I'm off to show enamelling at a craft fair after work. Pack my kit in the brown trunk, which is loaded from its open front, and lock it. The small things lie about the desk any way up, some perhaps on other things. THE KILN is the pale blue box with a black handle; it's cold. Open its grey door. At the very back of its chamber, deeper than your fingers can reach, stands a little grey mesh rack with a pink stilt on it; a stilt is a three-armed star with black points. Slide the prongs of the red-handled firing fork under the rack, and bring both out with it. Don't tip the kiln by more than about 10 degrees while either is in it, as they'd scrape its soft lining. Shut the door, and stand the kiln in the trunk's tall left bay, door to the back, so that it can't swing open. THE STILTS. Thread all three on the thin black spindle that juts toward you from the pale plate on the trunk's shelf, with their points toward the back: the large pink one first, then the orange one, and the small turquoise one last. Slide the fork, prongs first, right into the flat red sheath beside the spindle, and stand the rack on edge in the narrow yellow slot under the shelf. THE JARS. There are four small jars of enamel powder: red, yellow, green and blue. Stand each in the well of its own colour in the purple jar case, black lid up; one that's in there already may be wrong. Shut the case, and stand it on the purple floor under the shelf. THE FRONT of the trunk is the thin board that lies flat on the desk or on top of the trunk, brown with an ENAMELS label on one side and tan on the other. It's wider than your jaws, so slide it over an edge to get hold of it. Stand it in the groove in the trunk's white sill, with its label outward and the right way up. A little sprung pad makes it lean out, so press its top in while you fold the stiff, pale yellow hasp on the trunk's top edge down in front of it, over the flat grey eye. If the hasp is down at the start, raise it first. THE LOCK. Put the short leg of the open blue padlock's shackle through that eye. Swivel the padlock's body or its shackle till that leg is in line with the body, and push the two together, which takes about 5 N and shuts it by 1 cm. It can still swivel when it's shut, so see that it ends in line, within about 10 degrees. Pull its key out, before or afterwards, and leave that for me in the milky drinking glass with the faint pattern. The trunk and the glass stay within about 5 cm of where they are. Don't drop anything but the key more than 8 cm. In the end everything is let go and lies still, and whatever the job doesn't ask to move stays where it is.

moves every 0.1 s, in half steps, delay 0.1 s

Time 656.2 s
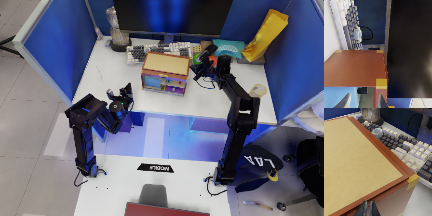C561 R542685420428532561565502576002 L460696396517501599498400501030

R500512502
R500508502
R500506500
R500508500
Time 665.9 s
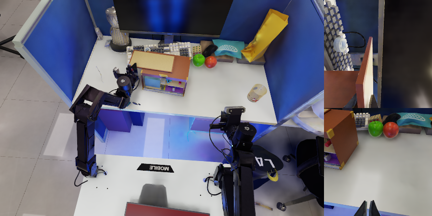C561 R572678347493532594600502507001 L466688426515501599498400501005

hold
hold
hold
hold
hold
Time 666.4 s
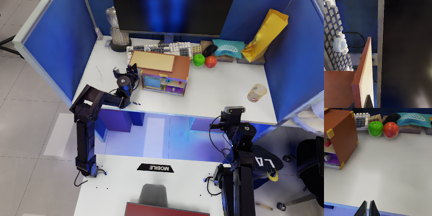C561 R572678347493532594600502507001 L466688426515501599499400501005

hold
hold
L500482500
L500468500
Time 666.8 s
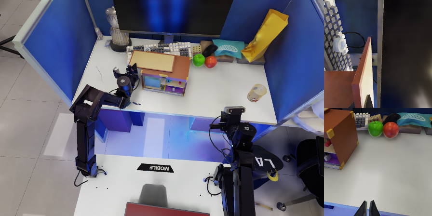C561 R572678347493532594600502507001 L466688426515501599499400501005

L499434480496500500496
L498402462496500500496
L498386432490500499496
L497398410480500501496
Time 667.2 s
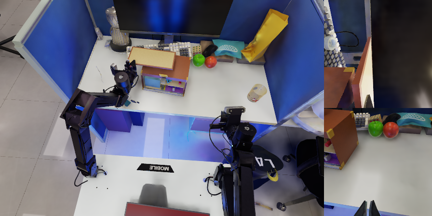C561 R572678347493532594600502507001 L466672419515504599500400504005

L500410396468500504496
L502420390462500506496
L509440379448500509496
L515454371438498509496
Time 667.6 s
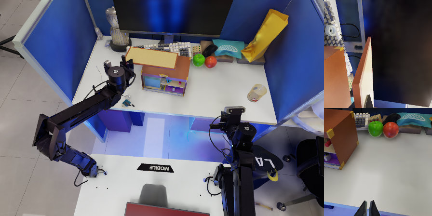C561 R572678347493532594600502507001 L468652398516524596503403524005

L523500375423498514496
L524542381413498517496
L526602420409498521496
L528638454413498519496
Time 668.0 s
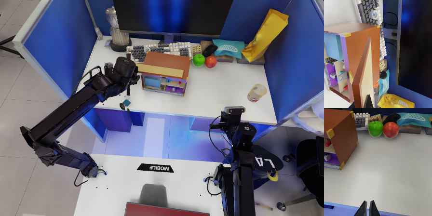C561 R572678347493532594600502507001 L476653378514567573512426566005

L522648499429496514496
L518638527444498509496
L513624553462498506496
L511618563472500506496
